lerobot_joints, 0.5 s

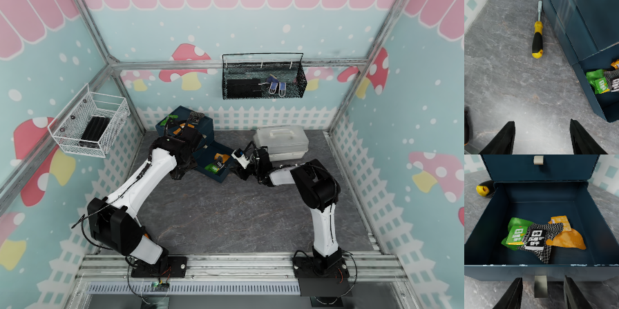R joints 29 121 64 27 -28 -14, 433 20 58, 45 77 -45, 86 -51 -1, 43. L joints -24 88 85 -72 -23 -54, 318 237 208, 37 27 -89, 56 -83 -1, 58. Camera -136 30 859, 63 0 -78, 0 -100 0
{"right_j1.pos": 28.7, "right_j2.pos": 121.0, "right_j3.pos": 64.3, "right_j4.pos": 27.2, "right_j5.pos": -27.8, "right_j6.pos": -14.3, "right_grip.pos": 47, "left_j1.pos": -24.4, "left_j2.pos": 87.7, "left_j3.pos": 85.0, "left_j4.pos": -72.0, "left_j5.pos": -23.4, "left_j6.pos": -53.9, "left_grip.pos": 62}

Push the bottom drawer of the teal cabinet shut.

{"right_j1.pos": 33.4, "right_j2.pos": 132.6, "right_j3.pos": 83.8, "right_j4.pos": 19.6, "right_j5.pos": -23.6, "right_j6.pos": -12.0, "right_grip.pos": 47, "left_j1.pos": -24.4, "left_j2.pos": 87.7, "left_j3.pos": 85.0, "left_j4.pos": -72.0, "left_j5.pos": -23.4, "left_j6.pos": -53.9, "left_grip.pos": 63}
